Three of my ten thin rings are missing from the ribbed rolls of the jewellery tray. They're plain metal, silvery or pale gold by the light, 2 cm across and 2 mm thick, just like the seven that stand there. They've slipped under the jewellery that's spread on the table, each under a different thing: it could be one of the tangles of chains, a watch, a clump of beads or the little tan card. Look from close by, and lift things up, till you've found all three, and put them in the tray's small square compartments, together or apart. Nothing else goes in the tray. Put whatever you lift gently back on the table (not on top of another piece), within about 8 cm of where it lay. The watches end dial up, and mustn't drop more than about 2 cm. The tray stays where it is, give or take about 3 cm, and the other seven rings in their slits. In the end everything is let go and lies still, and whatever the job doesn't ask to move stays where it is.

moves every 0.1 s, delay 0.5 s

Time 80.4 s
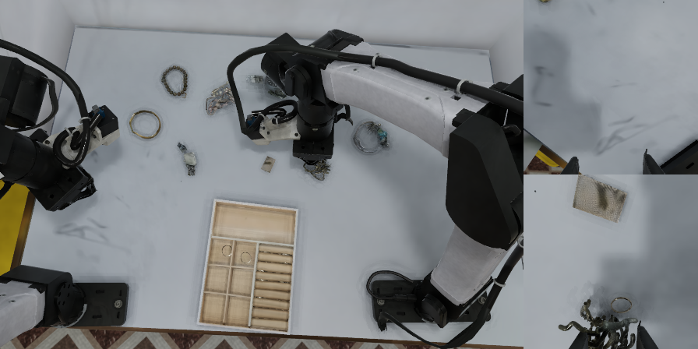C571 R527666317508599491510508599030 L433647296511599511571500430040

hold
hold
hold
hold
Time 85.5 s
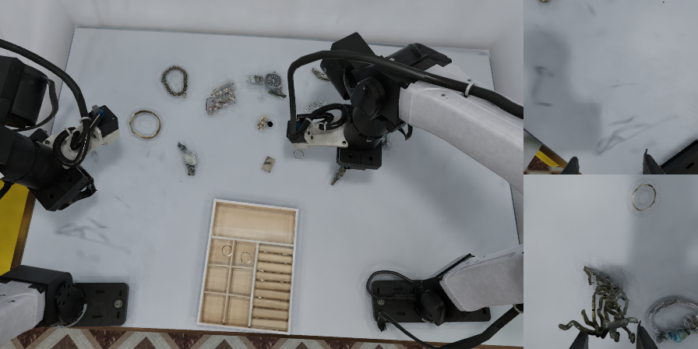C571 R542660313500600501511499599030 L433647296511599511571500430040

R485523500
R490517499
R495510498
R497507497
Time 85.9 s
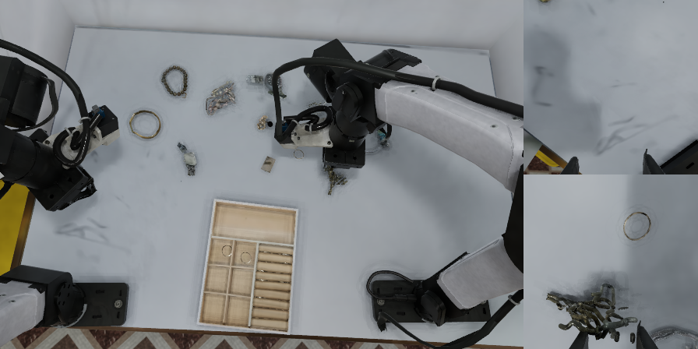C571 R538667315501600500510500599030 L433647296511599511571500430040

R497507497
R497507497
R498507497
R498507497499499499517
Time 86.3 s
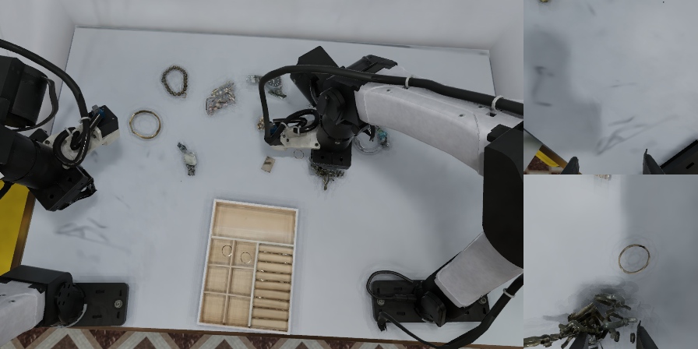C571 R534672316501600499511501599030 L433647296511599511571500430040

R498507497499499499517
R499507496499499499514
R501501497
R502498498
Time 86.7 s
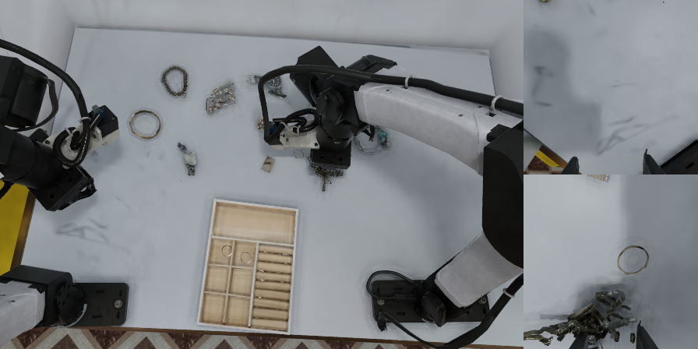C571 R534672316501600500511500599030 L433647296511599511571500430040

R502498498
R501489498500493500500
R501480499501487500500
R489478506501482501500
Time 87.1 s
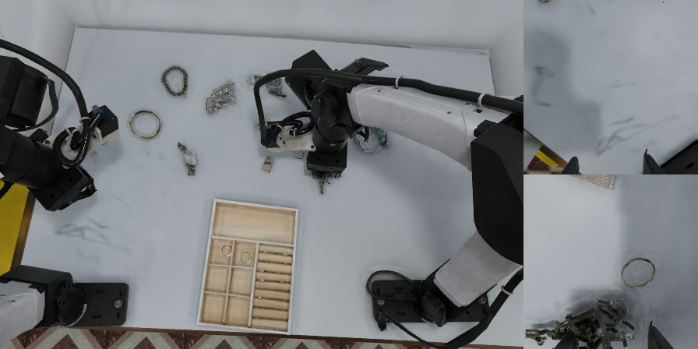C571 R533674316501600498510501599045 L433647296511599511571500430040

R476477515503481503500
R475482518504485503500
R480495512501486501496
R485504508499487499500
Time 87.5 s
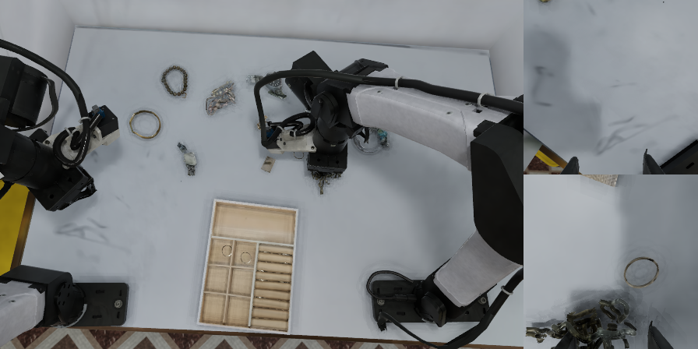C571 R534674315502600497509503600045 L433647296511599511571500430040

R484504509500488500500
R486502509500490500500
R490502508501490500500
R493504506501490500500
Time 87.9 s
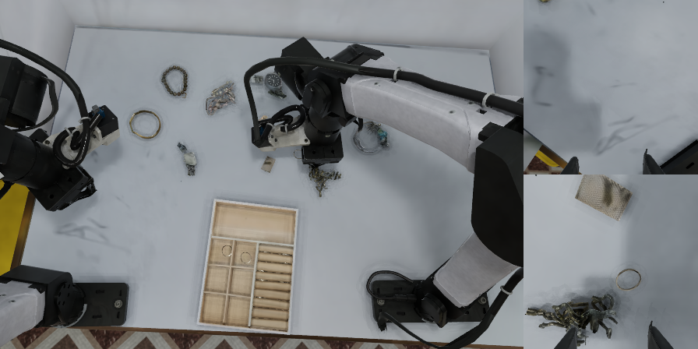C571 R528668318500600500493500600045 L433647296511599511571500430040

R496506504500490500500
R497508505500489500500
R498510504500489500500
R499508503500491500500
